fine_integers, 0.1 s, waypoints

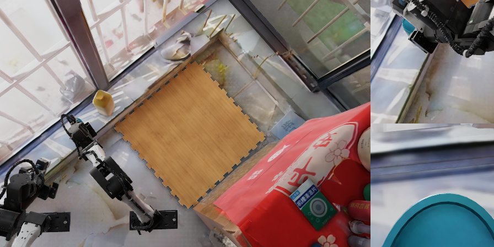R 414 115 186, 52 36 -78, 58 -81 1, 54. L 199 161 500, 57 -26 -78, -41 -91 0, 93. Camera 166 -190 1747, 17 -12 -98, -1 -99 12
41420,11534,18577,-26540,-8536,-9460,5438,19862,16096,50033,27755,-5891,9825,9338

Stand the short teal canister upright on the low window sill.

41341,11481,18514,-26512,-8545,-9319,4824,19759,16011,50079,27707,-5913,9767,9400
